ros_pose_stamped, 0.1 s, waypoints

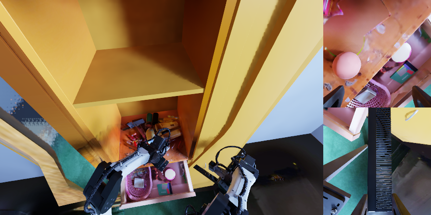R 137 -356 88, 11 9 -99, 58 -81 -1, 32. L 312 -32 53, 21 -18 -96, -74 -68 -3, 93. Camera -51 -45 892, 70 -4 -71, -10 -99 -3
right_pose: {position: {x: 0.1366, y: -0.3556, z: 0.0881}, orientation: {x: -0.950, y: -0.303, z: -0.067, w: 0.025}}
right_gripper: {position: 0.0322}
left_pose: {position: {x: 0.3122, y: -0.0318, z: 0.0534}, orientation: {x: 0.906, y: -0.400, z: 0.131, w: 0.039}}
left_gripper: {position: 0.0931}

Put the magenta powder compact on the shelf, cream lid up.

right_pose: {position: {x: 0.1370, y: -0.3560, z: 0.0879}, orientation: {x: -0.951, y: -0.301, z: -0.066, w: 0.024}}
right_gripper: {position: 0.0223}
left_pose: {position: {x: 0.3015, y: -0.0395, z: 0.0620}, orientation: {x: 0.915, y: -0.343, z: 0.208, w: 0.040}}
left_gripper: {position: 0.0940}
